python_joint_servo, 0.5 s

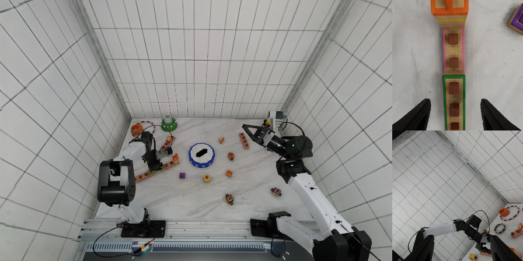R joints 13 59 48 33 -51 65, 285 -138 429, 48 85 23, 67 -18 -72, 62. L joints 2 96 62 -50 13 65, 312 274 70, 12 -22 -97, -90 -44 -1, 54. Camera -129 61 893, 65 0 -76, 0 -100 0
right.servo_j([0.224, 1.028, 0.839, 0.568, -0.897, 1.133])
right.gripper.move(0.062)
left.servo_j([0.027, 1.671, 1.082, -0.866, 0.231, 1.126])
left.gripper.move(0.054)

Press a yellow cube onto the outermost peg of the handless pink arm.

right.servo_j([0.179, 1.001, 0.924, 0.435, -0.783, 1.122])
right.gripper.move(0.063)
left.servo_j([-0.214, 1.655, 1.263, -1.094, 0.168, 0.955])
left.gripper.move(0.055)
